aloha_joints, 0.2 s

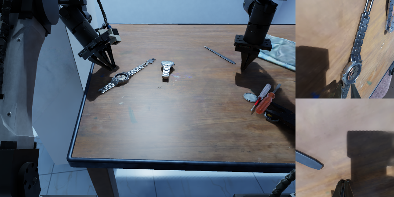R joints -7 137 113 -69 0 14, 445 -286 15, -5 0 -100, -36 -93 2, 5. L joints 1 145 123 -89 35 33, 414 142 34, -28 -58 -76, -32 -69 65, 13. Camera -107 37 377, 74 -1 -67, -1 -100 1
[0.024, 2.539, 2.150, -1.548, 0.616, 0.573, 0.14, -0.126, 2.388, 1.975, -1.210, 0.006, 0.249, 0.05]

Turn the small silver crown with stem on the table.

[0.024, 2.539, 2.150, -1.548, 0.616, 0.573, 0.14, -0.086, 2.307, 1.877, -1.157, 0.005, 0.409, 0.00]
